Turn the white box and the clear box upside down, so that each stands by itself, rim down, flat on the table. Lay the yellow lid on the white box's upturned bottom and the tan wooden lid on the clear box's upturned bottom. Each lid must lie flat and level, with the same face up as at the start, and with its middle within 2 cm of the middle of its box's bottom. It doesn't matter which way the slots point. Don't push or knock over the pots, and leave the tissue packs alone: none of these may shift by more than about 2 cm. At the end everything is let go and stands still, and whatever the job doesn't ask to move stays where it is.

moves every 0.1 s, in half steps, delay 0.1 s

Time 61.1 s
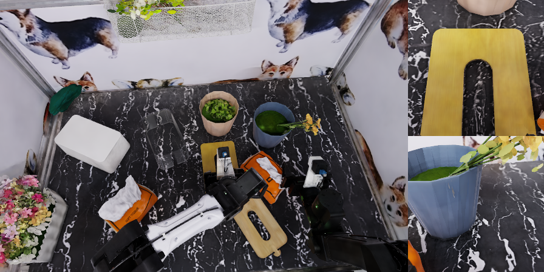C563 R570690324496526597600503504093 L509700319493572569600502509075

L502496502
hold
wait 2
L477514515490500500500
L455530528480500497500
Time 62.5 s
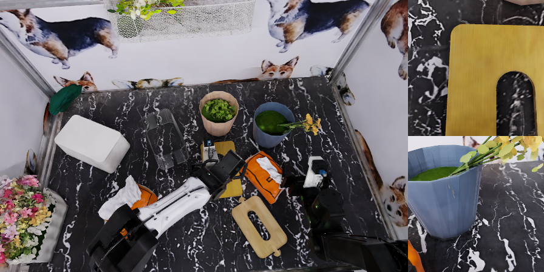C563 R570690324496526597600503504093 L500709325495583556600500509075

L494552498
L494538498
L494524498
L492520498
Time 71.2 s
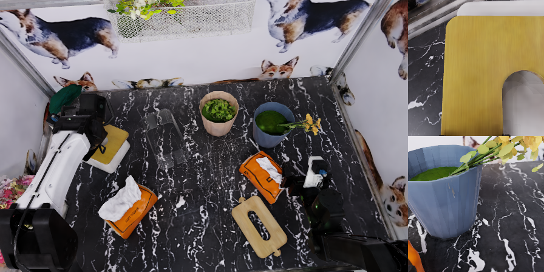C563 R570690324496526597600503504093 L401682335448583522544504590041

L467496521
L471494519504498496490
L477492519
L481490517
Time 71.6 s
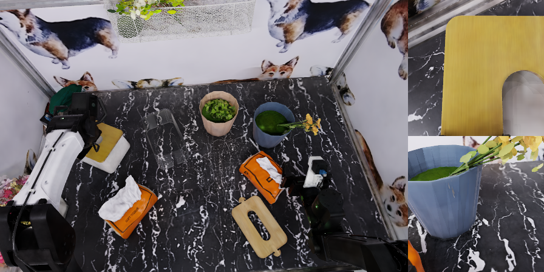C563 R570690324496526597600503504093 L396683337448583521542503591041

L481492513
L481492513504500498490
L481492515
L487490513
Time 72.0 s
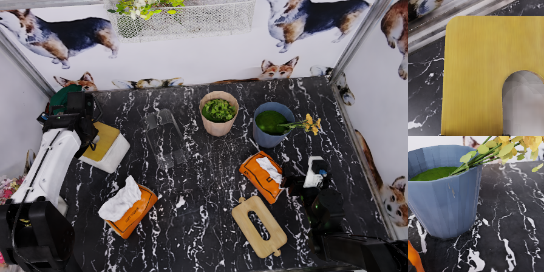C563 R570690324496526597600503504093 L393684338448583521542503591041

L491488512
L495486512
L498486510
L498486510
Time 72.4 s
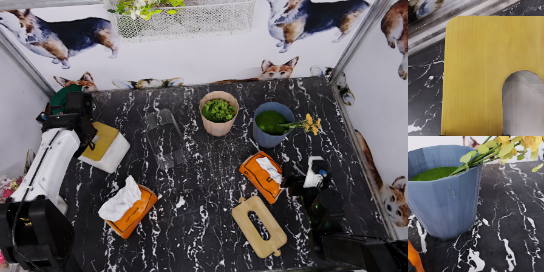C563 R570690324496526597600503504093 L392684338448583521542503591041

L498490508
L498494504
hold
hold
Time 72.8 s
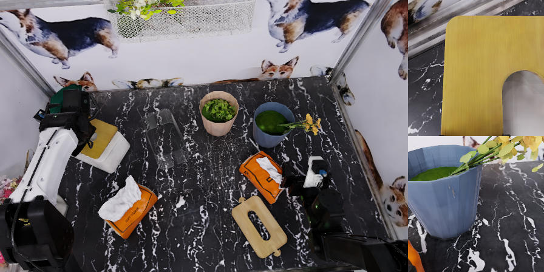C563 R570690324496526597600503504093 L392683339448583523542501591041

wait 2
L506506494
L510512490
L510514490
L511518488
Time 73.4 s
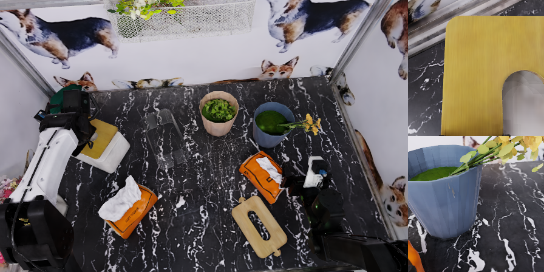C563 R570690324496526597600503504093 L392684339449583522542502591042

L508514492
L506514494
L506514494
L506516496
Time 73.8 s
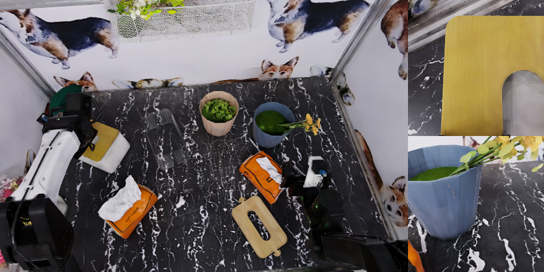C563 R570690324496526597600503504093 L392687339449583522542502591042

L506518494
L506512494
L506508494
L506504494500498500521
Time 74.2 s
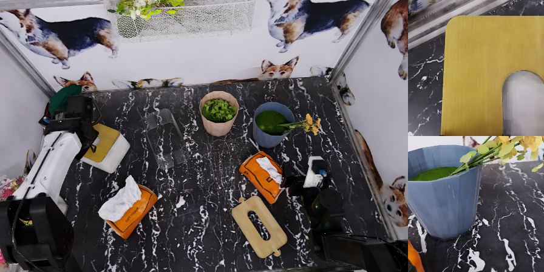C563 R570690324496526597600503504093 L392689339449583522542501591042

L506504492500498500521
L506504492500498500519
L506504492
L506500492
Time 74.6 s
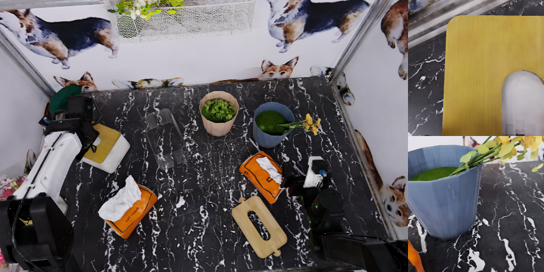C563 R570690324496526597600503504093 L392690338449583522542501591061

L504496496
L502494496
L500494496
L500494496
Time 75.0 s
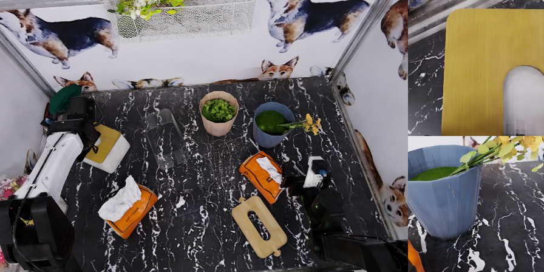C563 R570690324496526597600503504093 L393690338449583522541501591061

L498494498
L498494498
L498494498
L498496498
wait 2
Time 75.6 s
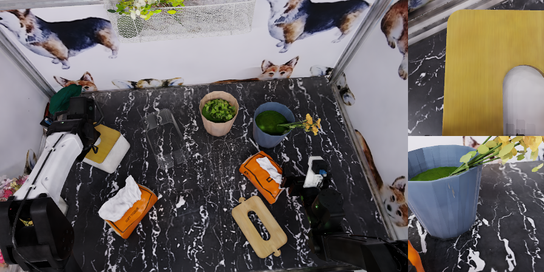C563 R570690324496526597600503504093 L393689338449583523541500591061

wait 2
R483494475488492495495 L500478500
R466488450476484493495 L500456500
R468490455478486493500 L500456502
R466518446466484488495 L500434506
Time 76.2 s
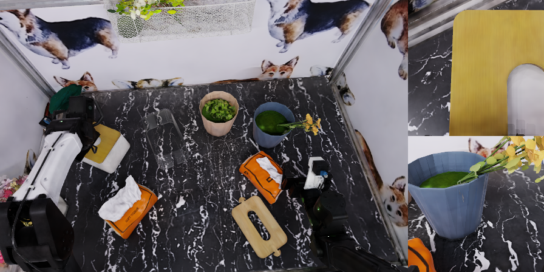C563 R567683321493524597600503507089 L393687338449583521541502591061

R467552440451482484495 L500422502
R469552441453484484500 L500426502
R467532434459482486495 L509438476502514502506
R463546426453480484495 L518456449502528506506
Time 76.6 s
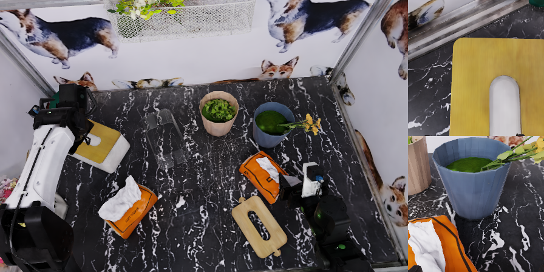C563 R561684313486537592599500516084 L393675339448582525541499591062

R473548435459484484500 L518472451502528504500
R475546429461484484494 L524462465512534505505
R477548425459484482495 L525464477516538505505
R481534435467486484500 L525482481510534504500
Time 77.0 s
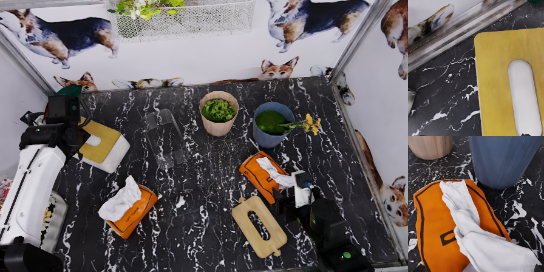C563 R555689303478553582596498527077 L395669327449580531552500585069

R481530433467486486495 L531474481514538505505
R481534427465488486495 L533472481516542505505
R483528437470490489500 L531484483512538503500
R483528433470490489500 L533476483514540503505
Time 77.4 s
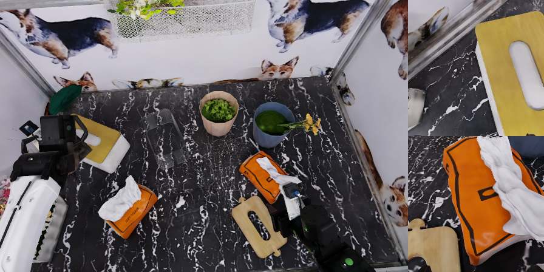C563 R548694292473568568592497540072 L398664317452576543567500574075

R483530429469490487500 L535476484516542503505
R485524437472492489500 L533486481512538503500
R485524437472492489500 L535478480514540503505
R485530433471494487500 L537476482514542505505
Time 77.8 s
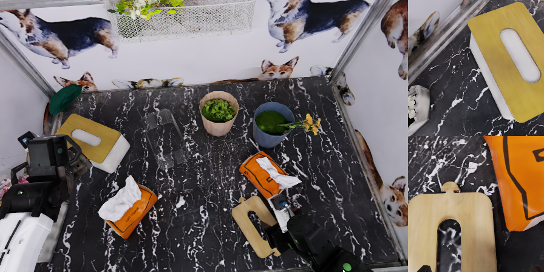C563 R544698283470576558588498548072 L401661311457573553576498564081

R485530437473494487500 L535482484512540505500
R496516462480500491500 L537480476514544505505
R509504486490508496500 L541478472514548505505
R510494498496508498500 L537486482510540502500
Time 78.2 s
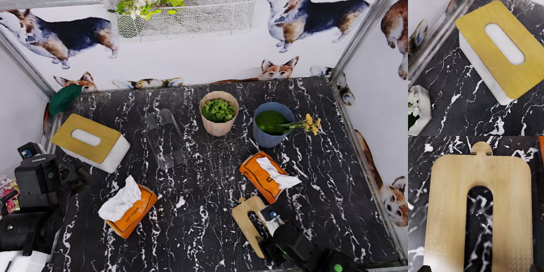C563 R540703274471584546584500554072 L406658303465569564587498550087

R508492500498506498500 L533488483512538505500
R506492500 L531500485508538504500
R506492500 L531508481508538504500
R506494502 L524496495508530502500
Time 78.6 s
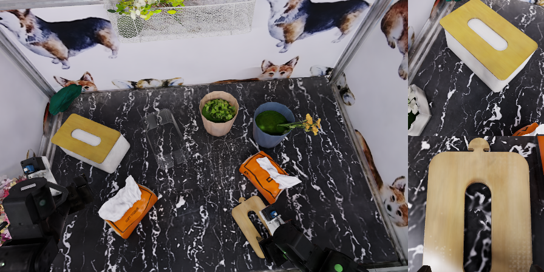C563 R541702274472584545585500552072 L409656296474565572594499535088

R504498500 L524496501508528500500
L524500505506524500500
L522504501506524500500
L522498501508522500500
